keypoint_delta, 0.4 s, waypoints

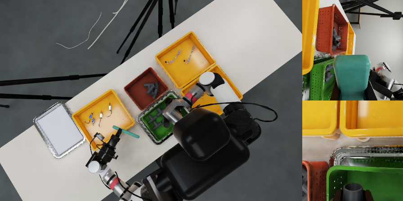R 153 1165 115, 13 91 39, 61 24 -76, 23. L -192 1074 -70, 34 17 93, 7 -98 16, 28. Camera 1271, 0 99 11, 100 0 0

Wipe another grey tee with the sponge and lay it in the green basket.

R500556501505501496499498505 L500500500499529495502474504
